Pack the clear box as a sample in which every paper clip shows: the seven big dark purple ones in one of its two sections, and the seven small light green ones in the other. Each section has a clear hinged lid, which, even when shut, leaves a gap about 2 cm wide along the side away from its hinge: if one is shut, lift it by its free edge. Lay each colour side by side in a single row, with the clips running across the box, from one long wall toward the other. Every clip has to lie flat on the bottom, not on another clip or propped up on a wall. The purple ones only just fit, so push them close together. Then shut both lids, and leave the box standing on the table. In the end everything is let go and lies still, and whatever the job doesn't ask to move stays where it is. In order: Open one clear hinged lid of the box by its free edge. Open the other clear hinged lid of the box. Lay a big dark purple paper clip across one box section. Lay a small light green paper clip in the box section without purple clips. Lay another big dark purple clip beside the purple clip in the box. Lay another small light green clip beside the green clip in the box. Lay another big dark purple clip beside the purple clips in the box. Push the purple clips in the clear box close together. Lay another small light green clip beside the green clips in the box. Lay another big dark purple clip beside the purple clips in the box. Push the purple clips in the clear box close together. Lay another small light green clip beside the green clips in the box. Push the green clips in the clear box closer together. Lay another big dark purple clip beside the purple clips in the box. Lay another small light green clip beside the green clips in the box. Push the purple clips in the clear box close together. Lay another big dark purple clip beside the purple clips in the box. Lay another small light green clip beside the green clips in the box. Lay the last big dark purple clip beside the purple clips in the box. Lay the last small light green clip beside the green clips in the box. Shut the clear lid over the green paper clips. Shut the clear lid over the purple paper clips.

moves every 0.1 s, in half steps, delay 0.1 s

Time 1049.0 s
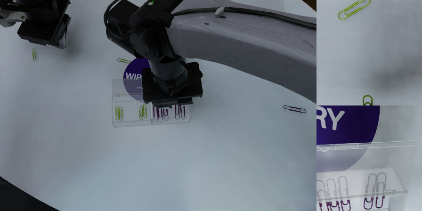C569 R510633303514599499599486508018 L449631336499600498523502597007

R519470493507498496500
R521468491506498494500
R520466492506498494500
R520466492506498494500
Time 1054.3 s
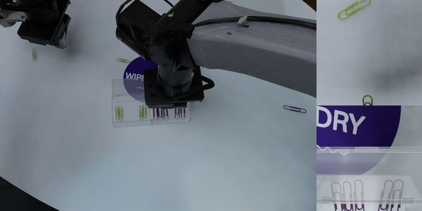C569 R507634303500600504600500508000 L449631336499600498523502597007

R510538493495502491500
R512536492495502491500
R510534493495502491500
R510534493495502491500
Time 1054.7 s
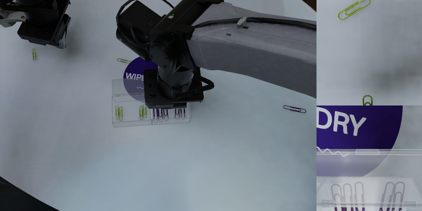C569 R507635303499600504600500508000 L449631336499600498523502597007

R510532493495502491500
R509524495494502494500
R506512497
hold
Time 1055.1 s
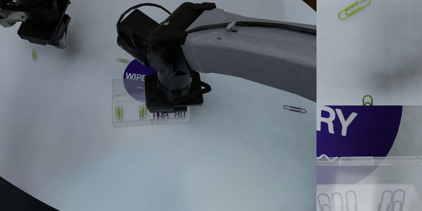C569 R508639302503600502600497508000 L449631336499600498523502597007

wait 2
R501506501
R500512500
R500514500
R499512499
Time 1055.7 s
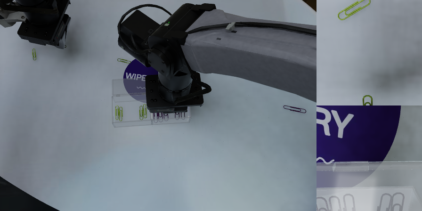C569 R508640303503600502600497507000 L449631336499600498523502597007

R497508500
R497508500
R499508499
R500508500
R499508499
R501508499
R501508499
R501506499
R501506499
R501506499
R501506499
R501506499
R501502499
R501498499
R501498499499500499514
R503498497499500499509
R503498500501500499515
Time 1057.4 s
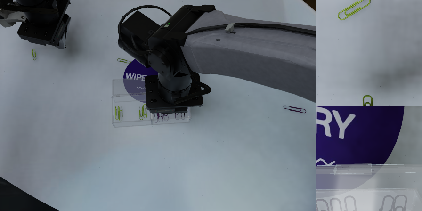C569 R508640303501600501600498507007 L449631336499600498523502597007

R508500500502500496508
R507500499502500496506
R506500497
R504498499500498497494
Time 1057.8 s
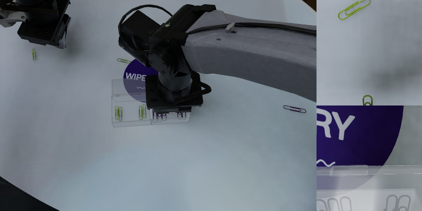C569 R508640303502600501600498507017 L449631336499600498523502597007

R504496499500498497494
R503478497
R500458497
R497430497
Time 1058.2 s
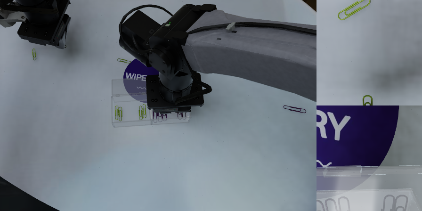C569 R509640303502600501600497506012 L449631336499600498523502597007

R496400498
R496400498
R500392494 L510466488500516500500
R507386487 L522432476500532500500
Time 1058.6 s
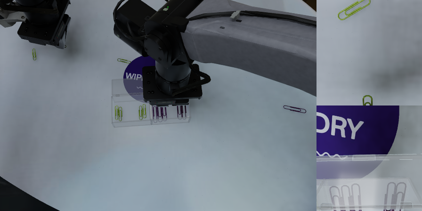C569 R507634304502600502600498506012 L449631336499600498523502597007

R507382487 L539418457500544500500
R507388487 L552412445501550499500
R513410482 L551424443501544499500
R536430494501490499512 L552442436500546500500
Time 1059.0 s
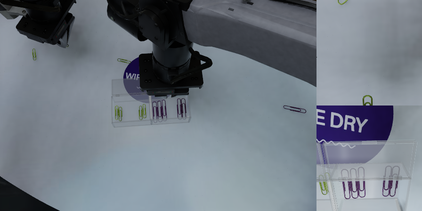C569 R506625305503600501600497506012 L454624332498600498539502592007

R554444507501482501512 L550464428499548501500
R574450520503478503507 L549480423499550501500
R588454529503476503500 L548482426499548501500
R584454533506472506500 L544478442503542500500
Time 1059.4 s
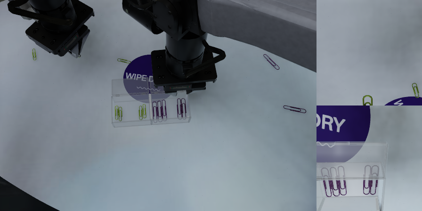C569 R514624307506600498599495510023 L462621323497600497559504581007

R576452536508470509500 L544478450504540499500
R571450537511468509500 L544480450506542497500
R568446540512468510500 L544480453506540497500
R568446543512468510500 L545480454507540496500
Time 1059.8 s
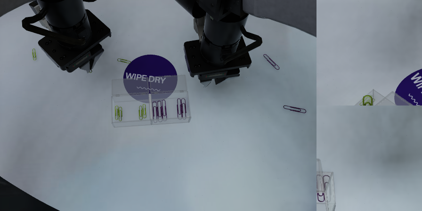C569 R528625312506600496598495518023 L469620314496600495573506568007

R571448543511466509500 L546480456507540496500
R571450540513468507500 L546482456507540496500
R573450539511468506500 L546492456509540495500
R573450539511466506500 L546500456507540493500
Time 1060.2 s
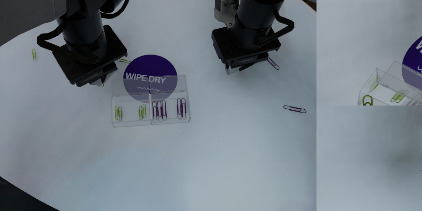C569 R541625319504600496596497527023 L475620307496600496585506553007

R571448540513466507500 L546506459507540493500
R573452541514466506500 L542512468507540493500
R571458543513468505500 L537520475509540492500
R565460543513468505500 L532522481509538492500
